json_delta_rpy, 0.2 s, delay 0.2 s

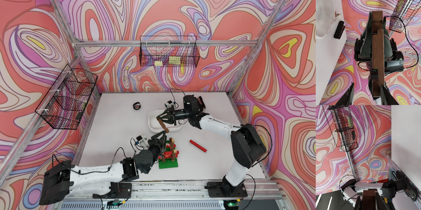R 313 53 247, -7 99 -16, -15 -17 -97, 16. L 205 31 253, 86 -51 -5, 15 15 98, 33. Camera -121 64 885, 64 0 -77, -1 -100 0

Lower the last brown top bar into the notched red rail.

{"right": {"position": {"x": -0.3, "y": 0.3, "z": -0.3}, "grip": 0.00}, "left": {"position": {"x": 0.3, "y": 0.2, "z": 0.0}}}
